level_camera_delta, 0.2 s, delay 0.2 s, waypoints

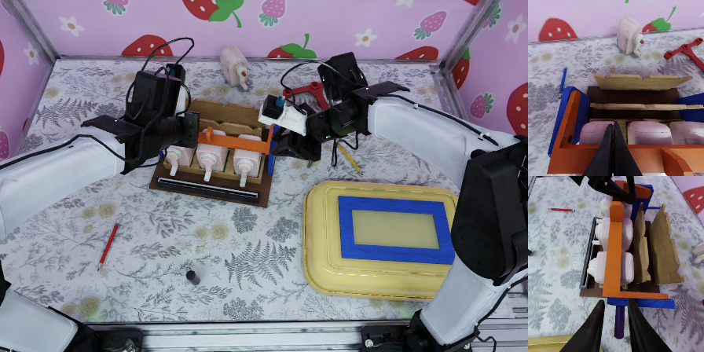R 44 571 379, -71 70 10, 13 -1 99, 29. L -154 568 429, 12 71 69, 99 -1 -16, 0. Camera 696, 2 88 47, 100 -3 0

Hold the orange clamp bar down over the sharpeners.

R515511501498505494501 L500500500500500500500
